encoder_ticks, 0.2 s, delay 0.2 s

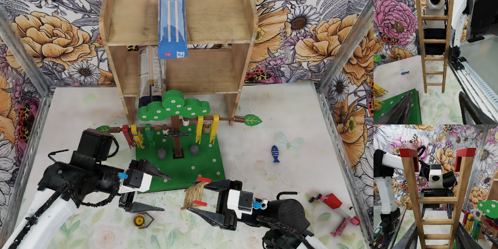R joints 41 61 28 51 -37 2, 179 -14 331, 18 95 25, 96 -23 17, 49. L joints -20 76 69 -52 73 67, 200 60 297, -17 -95 -26, -96 22 -17, 68. Camera -8 14 926, 53 -2 -85, -2 -100 1
2518,2739,2369,2631,1627,2071,49,1825,2910,2836,1460,2873,2807,68

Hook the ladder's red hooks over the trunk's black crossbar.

2530,2731,2363,2593,1708,2050,44,1836,2904,2850,1445,2833,2754,69
